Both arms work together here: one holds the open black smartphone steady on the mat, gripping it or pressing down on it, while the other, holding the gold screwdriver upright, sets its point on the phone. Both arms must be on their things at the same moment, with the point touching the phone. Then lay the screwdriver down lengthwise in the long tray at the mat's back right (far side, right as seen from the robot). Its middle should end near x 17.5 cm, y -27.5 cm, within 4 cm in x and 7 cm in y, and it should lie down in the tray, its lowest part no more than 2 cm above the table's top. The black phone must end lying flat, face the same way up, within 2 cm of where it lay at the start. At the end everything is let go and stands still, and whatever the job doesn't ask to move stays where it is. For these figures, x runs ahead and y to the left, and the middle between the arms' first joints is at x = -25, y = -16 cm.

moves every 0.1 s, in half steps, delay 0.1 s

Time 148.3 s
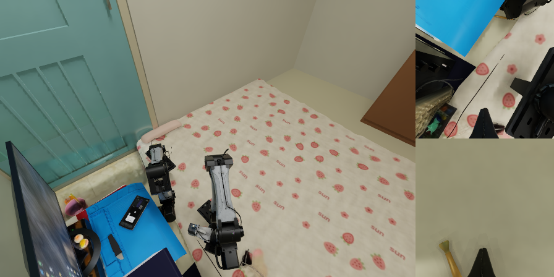C548 R421808357450580468448501585000 L498728313458589514533501594000

hold
R501494499500498503514
R500488497500496506508
R500484497500496506505
R501478496499494507500
R503474494499494507505
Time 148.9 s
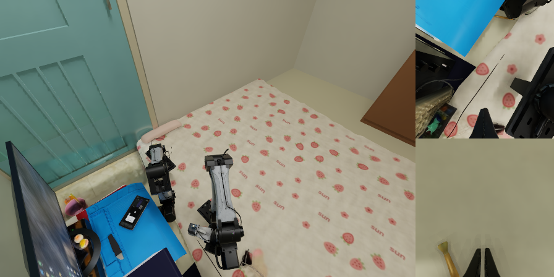C548 R421808357448580468447499585006 L498728313458589514533501594000

R504472490499494507505
R511470480497494506509
R517468472494496503506
R519468468493496501500
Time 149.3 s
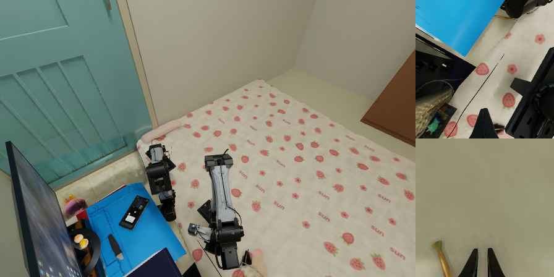C548 R420807358446578469446495584014 L498728313458589514533501594000

R520472463493498499507
R521474465493498499507
R521476468493500499500
R521476468494500497506
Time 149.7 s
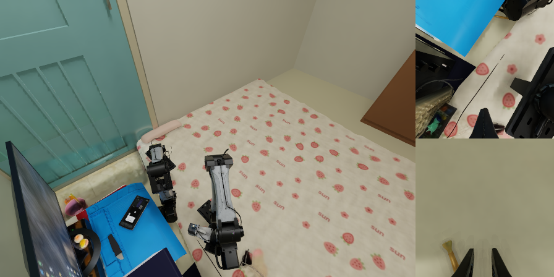C548 R422806356446578469445495583022 L498728313458589514533501594000

R523478466494500497506
R520478466493500496500
R523478466493500496500
R523480469494500494500
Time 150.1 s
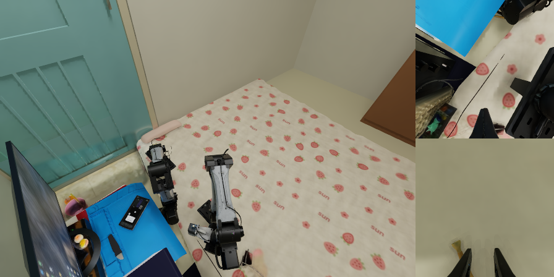C548 R423806354446578469444494583027 L498728313458589514533501594000

R526482469494500494500
R527482468494500491500
R527484471494502491500
R527486471496502490500
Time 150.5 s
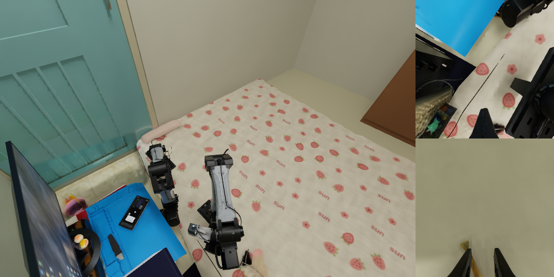C548 R424806351446578469444494583027 L498728313458589514533501594000

R524486476496500490500
R521488482496500490500
R521488487497500491500
R520488486496500490500
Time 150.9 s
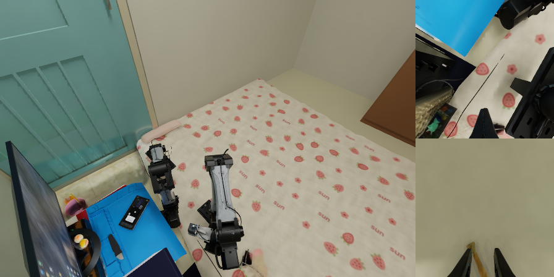C548 R425806350446578470445494583027 L498728313458589514533501594000

R521488485494500491500
R520488483494498491500
R520486483494498491500
R520486483494498491500
R520486483494498491500
R520488483494498491500
R520486483494498491500
R519486485494500491500
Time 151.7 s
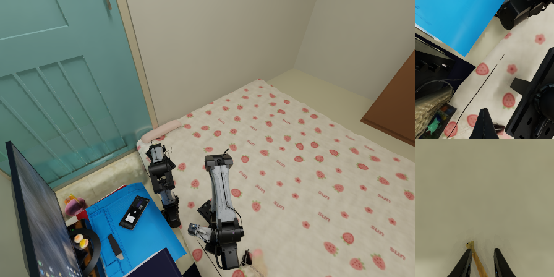C548 R425806350446579470445494583027 L498728313458589514533501594000

R517486483494500491500
R517486483494500491500
R517486483494500491500
R516486485493500493500
R516486485493500493500
R516486485493500493500
R516486485494500494500
R516486485494500494500
R514486483494500494500
R514486483494500494500
R514486483494500494500
R513486485494500494500
R514486483494500494500
R516488482494500491500
R517492480496500490500
R517494478496500490500
R517496478496500490500
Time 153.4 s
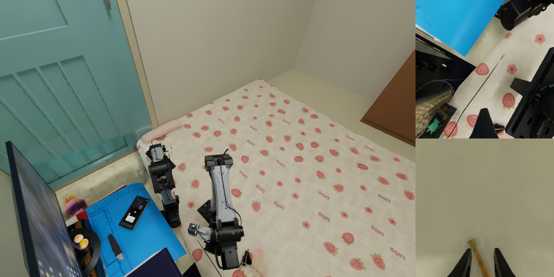C548 R426806350447579470444494583027 L498728313458589514533501594000

R517498480499500490500
R517502486500500489500
R514504489501500490500
R511506494500500492500
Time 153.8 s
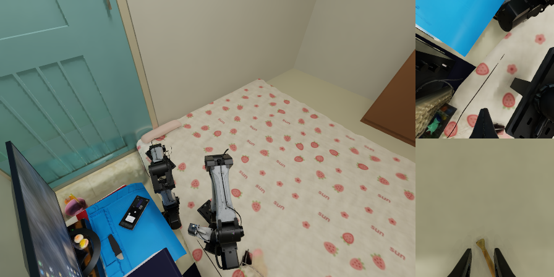C548 R428806348449580469444496583027 L498728313458589514533501594000

R509508497501500493500
R506510500501500493500
R506512500501500493500
R504514501501500493500
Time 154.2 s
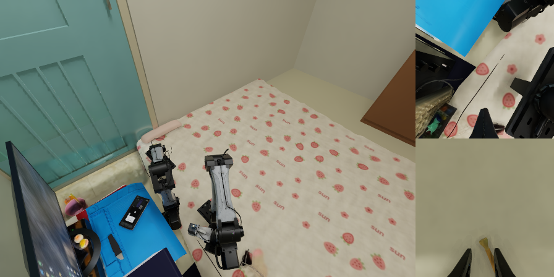C548 R429807347450581469444497583027 L498728313458589514533501594000

R503518503503500494500
R501522504503500494500
R501524504503500494500
R501524504
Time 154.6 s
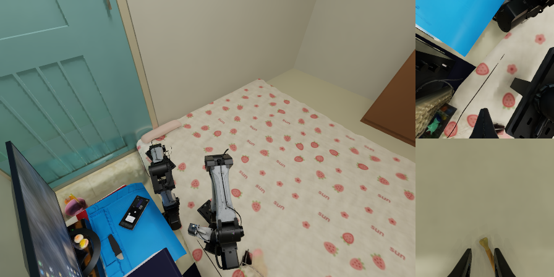C548 R429808347451581470444497583027 L498728313458589514533501594000

R503524500
R504522499
R503518500
R500500500500500500500
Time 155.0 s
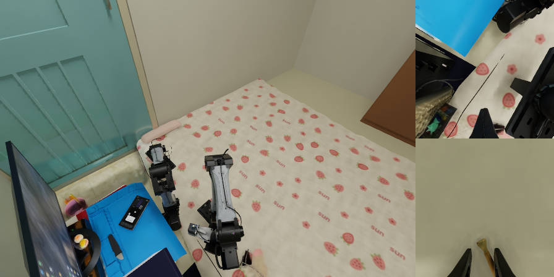C548 R428809348451582470444496583027 L498728313458589514533501594000

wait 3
R497502503
R496504507
R493504513
R490506515499502499500
R489506517
R489506517
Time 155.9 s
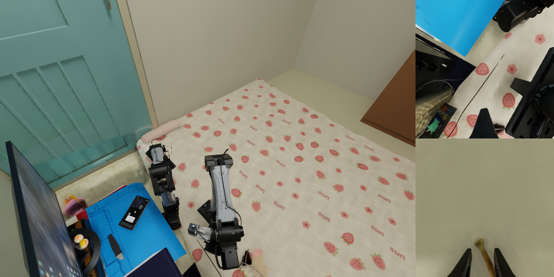C548 R428810348451581469444498583027 L498728313458589514533501594000

R487506521
R487506524
R487506527504500499500
R490506527506500497500
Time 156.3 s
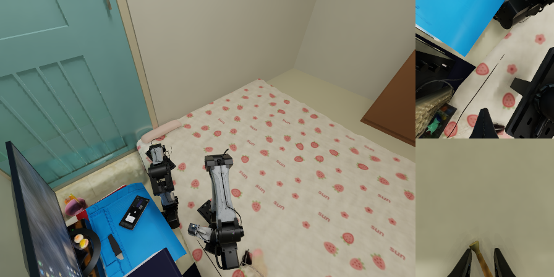C548 R426809349451581468445500584027 L498728313458589514533501594000

R490506527506500497500
R493506527507498496500
R496506527507498496496
R496504527507498496500
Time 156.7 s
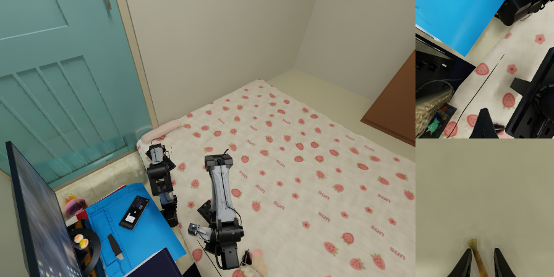C548 R425810351450581469446499584027 L498728313458589514533501594000

R497504525507498496500
R497504528507498496500
R497504528509498494500
R498504530509496494500
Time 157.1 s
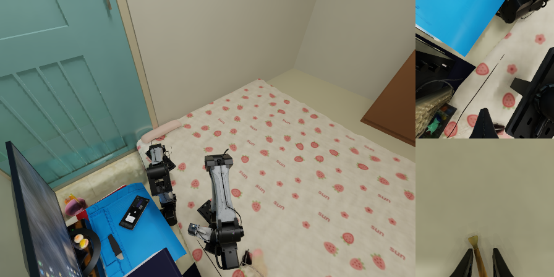C548 R423810353451581469446500584024 L498728313458589514533501594000

R498504527507496493495
R498504527507496493495
R500502525507498493495
R500502525507498493500
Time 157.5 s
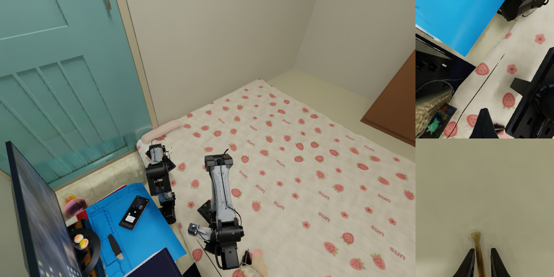C548 R422810355451582469446500584020 L498728313458589514533501594000

R503502523507498493500
R504502518507498493500
R506502514507498496500
R504502513507498496500
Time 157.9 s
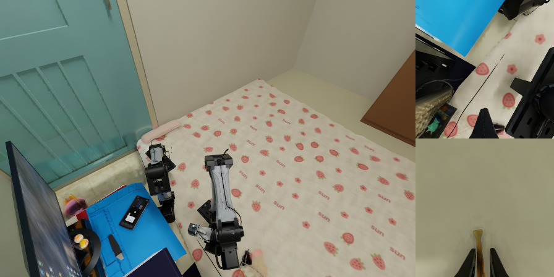C548 R422810357452582469446500584018 L498728313458589514533501594000

R506502514507498496500
R504504516507498496500
R504504516507498496500
R504504516507498496500
R503502517507498496500
R503504517509498494500
R504502513507498496500
R506502511507498496500
R504502513507498496500
R504502513507498496500
R504502513507498496500
R506502511506498494500
R506502511507498496500
R504502510506498497500
R503502509
R501502510506498497500
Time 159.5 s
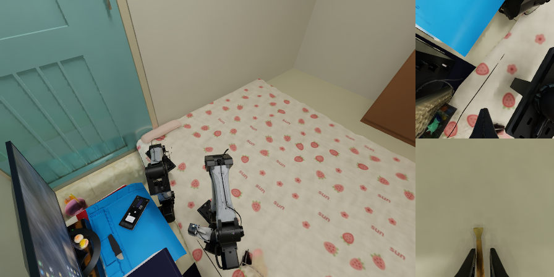C548 R422810358453583470445499584018 L498728313458589514533501594000

R503502509
R503502506
R503502506
R503502509
R503502509
R503504509504498496482
R503506506504498496482
R501506507504500499491
R501506507503500497492
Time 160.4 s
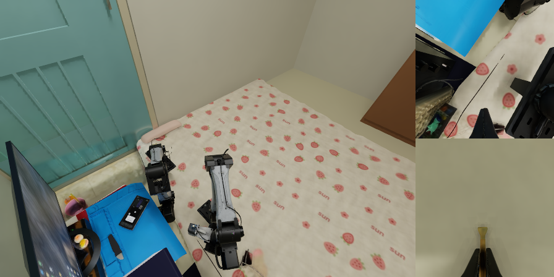C548 R422810357453583470445499583009 L498728313458589514533501594000

R500506511504500499492
R500506511
R501506510
R500506511
R500506511
R500506511
R500506511
R500506511
R501506510
R500506508
R501504507
R500506508
R500506508
R500506508
R500504508
R501504507
R501504507
R501504507
R501504507
R501504507
R501504507
R501504507
R501504507
R501504507
R501504507
R501504507
R501504507
R499498504
R497492503501500501492
R497490503500502503492
R494484500499502507492
R493478499499504510492
R492476497497504511492
R489472494494506514492
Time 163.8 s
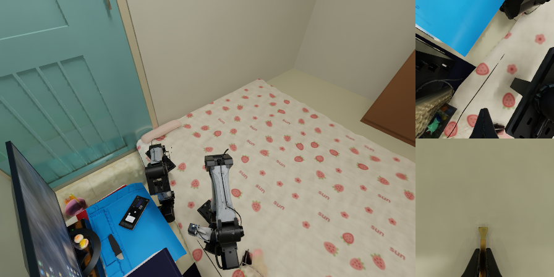C548 R421810359452583472446497584009 L498728313458589514533501594000

R489468489491508517492
R489466486490508518492
R489462480490504521492
R486462477491502523492
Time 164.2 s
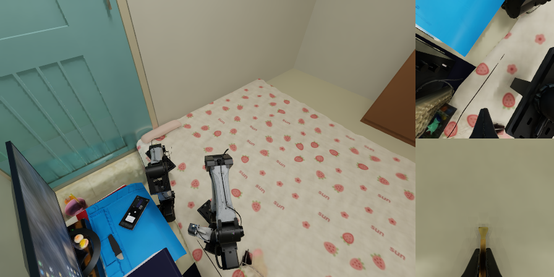C548 R420809361447581475449493586009 L498728313458589514533501594000

R487462473490500521492
R486464469491494525492
R483462463494488528492
R485464459497482531492
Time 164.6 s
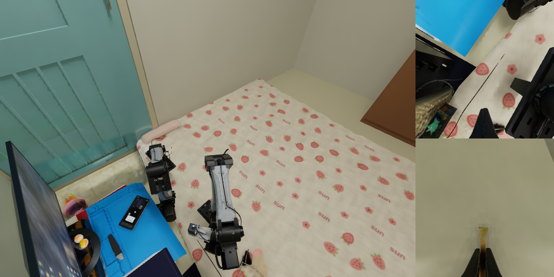C548 R418807362443579477449487585009 L498728313458589514533501594000

R483464457498478533492
R483466455498478533492
R483466455500476534492
R483468452497476534492
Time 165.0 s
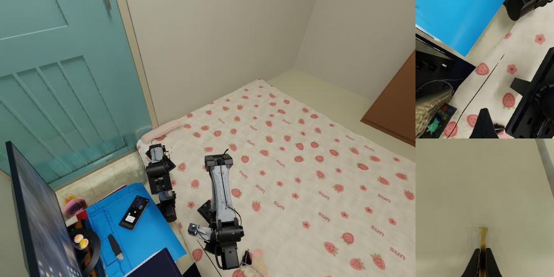C548 R416806361438575476442477578009 L498728313458589514533501594000

R485470453495476535492
R485472453495476535492
R488472453495476535492
R490466450495476535492
